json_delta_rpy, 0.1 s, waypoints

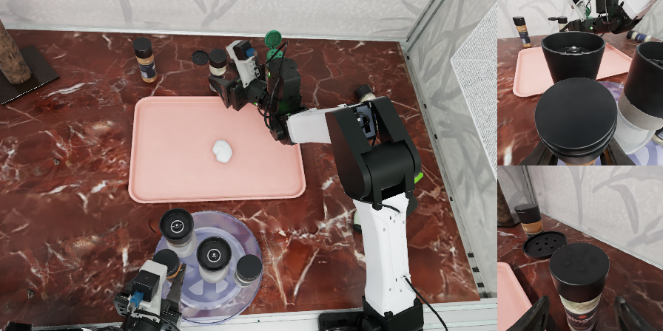R 563 -37 62, 68 70 -23, 71 -70 -1, 64. L 118 65 87, 90 -36 -25, -36 -93 4, 38. Camera 7 -1 711, 43 -11 -89, -6 -99 10

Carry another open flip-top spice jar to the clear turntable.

{"right": {"position": {"x": 11.6, "y": 13.1, "z": -3.7}, "rotation": {"roll": -0.3, "pitch": 0.5, "yaw": -0.7}, "grip": 0.68}, "left": {"position": {"x": 0.8, "y": 5.7, "z": -10.2}, "rotation": {"roll": 1.3, "pitch": 0.0, "yaw": -0.4}, "grip": 0.00}}
